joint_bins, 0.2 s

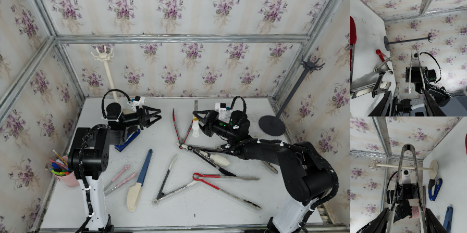R joints 20 103 53 45 -34 80, 428 -42 218, 58 81 -8, 6 -14 -99, 47. L joints -2 123 67 61 74 -89, 462 122 197, 24 -97 2, -11 0 99, 43. Camera -119 70 875, 64 -3 -77, -2 -100 2

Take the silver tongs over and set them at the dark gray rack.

115 126 142 88 121 103 7 128 128 128 128 127 128 117
